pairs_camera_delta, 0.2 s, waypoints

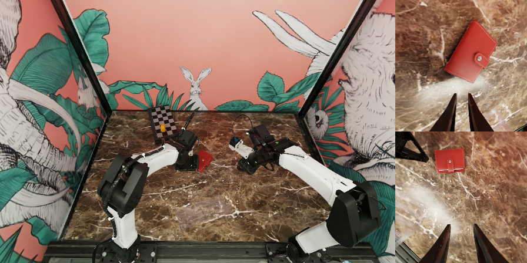R 187 140 847, -31 37 88, 68 -56 47, 40. L -22 166 932, 28 43 86, 96 -10 -27, 20. Camera 878, 2 -63 -77

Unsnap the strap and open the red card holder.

R: position x=-3 y=+0 z=+2 rotation rx=+0.0 ry=-0.2 rz=+0.0 grip=-1 | L: position x=+4 y=-29 z=-4 rotation rx=+8.4 ry=-0.5 rz=-15.3 grip=-15
